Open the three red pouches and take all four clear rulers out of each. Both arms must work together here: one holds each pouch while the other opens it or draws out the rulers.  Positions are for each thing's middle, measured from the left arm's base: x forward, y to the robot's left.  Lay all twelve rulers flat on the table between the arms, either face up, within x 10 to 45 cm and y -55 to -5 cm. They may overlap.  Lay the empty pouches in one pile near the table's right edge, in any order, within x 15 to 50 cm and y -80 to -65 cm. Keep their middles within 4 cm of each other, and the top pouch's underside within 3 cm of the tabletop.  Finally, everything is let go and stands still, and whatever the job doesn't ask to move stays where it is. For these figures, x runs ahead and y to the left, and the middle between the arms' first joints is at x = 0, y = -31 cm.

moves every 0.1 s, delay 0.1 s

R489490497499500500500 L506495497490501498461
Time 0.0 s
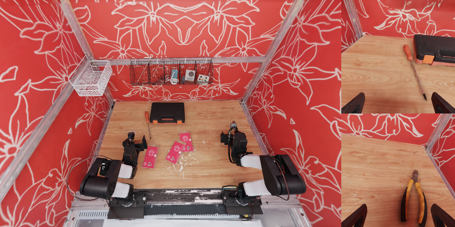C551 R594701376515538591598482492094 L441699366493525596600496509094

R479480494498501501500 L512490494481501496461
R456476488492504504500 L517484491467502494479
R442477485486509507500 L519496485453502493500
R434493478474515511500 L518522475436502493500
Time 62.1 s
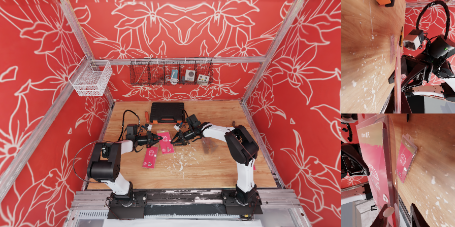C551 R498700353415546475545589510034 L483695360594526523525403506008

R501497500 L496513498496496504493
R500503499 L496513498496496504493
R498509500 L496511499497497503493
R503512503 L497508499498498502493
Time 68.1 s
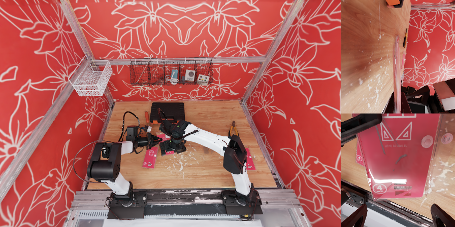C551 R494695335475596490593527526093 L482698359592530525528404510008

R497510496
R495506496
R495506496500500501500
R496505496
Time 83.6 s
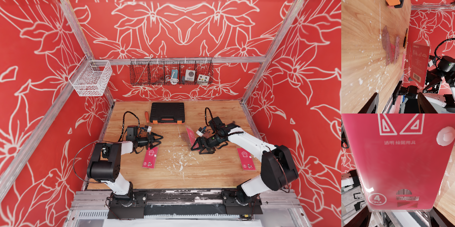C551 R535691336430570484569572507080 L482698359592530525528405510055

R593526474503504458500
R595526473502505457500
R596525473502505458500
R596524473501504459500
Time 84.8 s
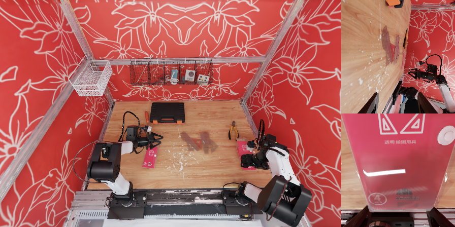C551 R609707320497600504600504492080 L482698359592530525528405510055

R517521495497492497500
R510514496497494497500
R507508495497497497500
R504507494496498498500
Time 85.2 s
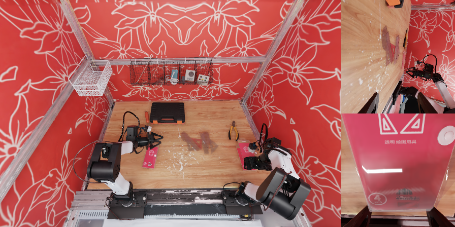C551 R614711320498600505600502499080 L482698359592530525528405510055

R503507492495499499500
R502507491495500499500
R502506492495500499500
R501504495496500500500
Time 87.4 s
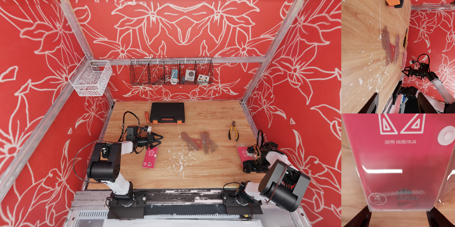C551 R616721318500600501600500501080 L482698359592530525528405510055

R498503499
R498502499
R498502499
R498502499
R498501500
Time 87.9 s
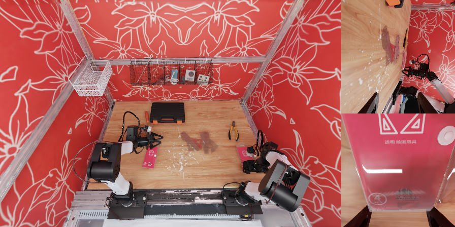C551 R616721318500600501600500501080 L482698359592530525528405510055

R499501500
hold
hold
hold
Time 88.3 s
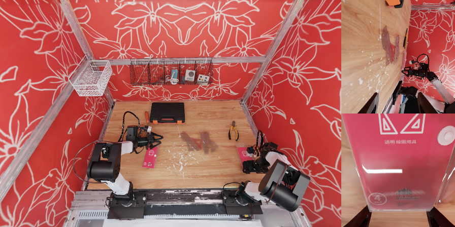C551 R616722318500600501600500501080 L482698359592530525528405510055

hold
hold
R500500500500500501514
R500500500500500501514
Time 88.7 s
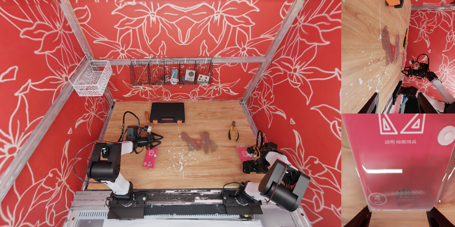C551 R616722318500600501600500501082 L482698359592530525528405510055

R499500500500500501510
hold
hold
hold
R500493498 L498490494501501506539
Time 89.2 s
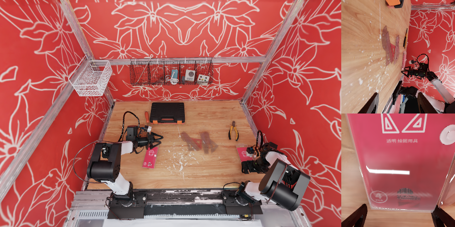C551 R616722318499600500600501501093 L482698359592530525528405510055

R500488495 L495479489502501512539
R500476493 L489482477505503525521
R500466494 L484495466505503536500
R497455497 L480520456501504545500
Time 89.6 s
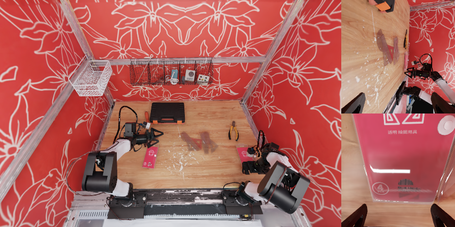C551 R616719316499600501600501500093 L481688358588538528540408500093

R492450496 L477536452498503551500
R483455494498499502500 L472543455498503555500
R477462493497499503500 L468542459501502557500
R480477491496500503500 L464540466503501557500
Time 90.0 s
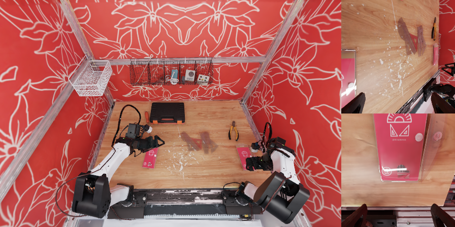C551 R615705318501600504600499502093 L478693345565571527575435492093

R487487492496502503500 L460539471505500556500
R494493494498502502500 L457541477505498550500
R497494498 L454543480505497545500
R499494500 L455542486502495533500
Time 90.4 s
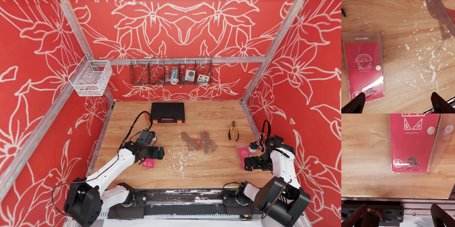C551 R612702315499600500600501501093 L474701336528591530595476481093

R499494501 L461536493501494522500
R500495501 L471523498501494513500
R500496501 L481514501501496508500
L487508501501497506500
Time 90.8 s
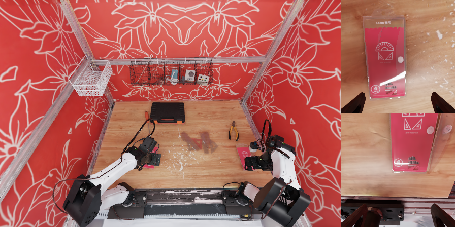C551 R611701315498600501600501501093 L466710333510594531598495483093

L489508499500498505500
L489509497499498505500
L489509496498498505500
L490507496498499505500
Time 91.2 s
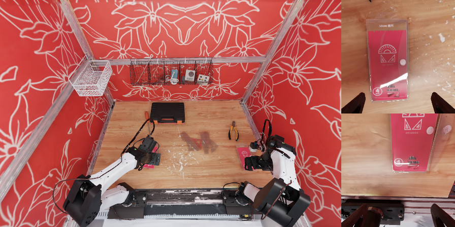C551 R611700315498600501600502501093 L465710334508594533599497484093

L493505497499499503500
L496504497
L497503497
hold
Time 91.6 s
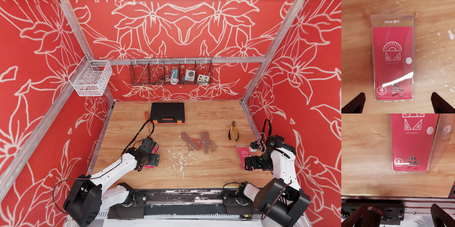C551 R611700315498600501600502501093 L463712333505594533599500485093

hold
hold
hold
hold
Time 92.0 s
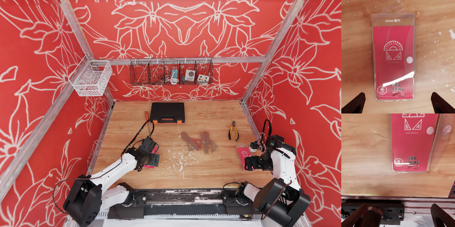C551 R611700315498600501600502501093 L463712333505594532599500485093

hold
L500506502
L498511503
L497517505500499500500
L498518507
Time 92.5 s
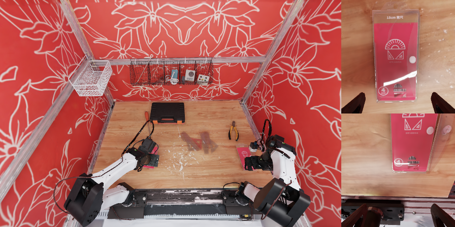C551 R611700315498600501600502501093 L462714333503595531599501486093

L501513509
L503508509503500497500
L505502508503501497500
L505500506503501497500
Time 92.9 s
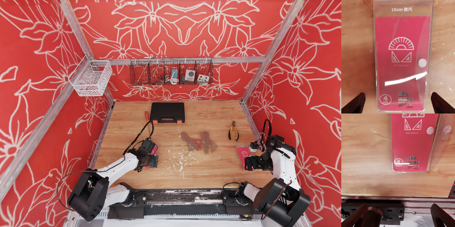C551 R611700315498600501600502501093 L460719334502595530599502488093

L505499504502501498500
L504500503
L504500502
L504500502
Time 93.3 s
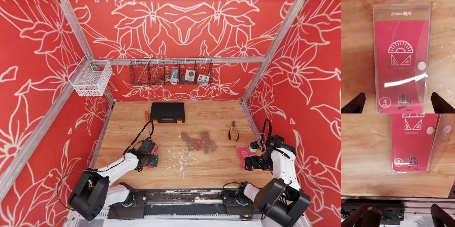C551 R611700315498600501600502501093 L460719334503595531599502487093

L504500501
L503500500
L502500499
hold
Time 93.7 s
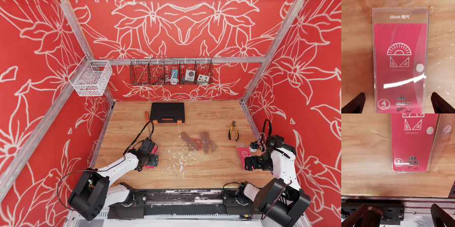C551 R611700315498600501600502501093 L461719335504595532599501487093

hold
hold
L501502503501500499500
L503504505503500498500
L502506504502500499500
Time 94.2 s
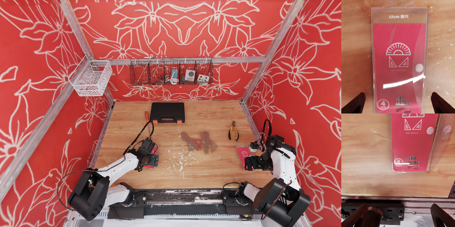C551 R611700315498600501600502501093 L461719335504595532599500487093

L501508502
L500507501
L500506500500500500500
L500504500
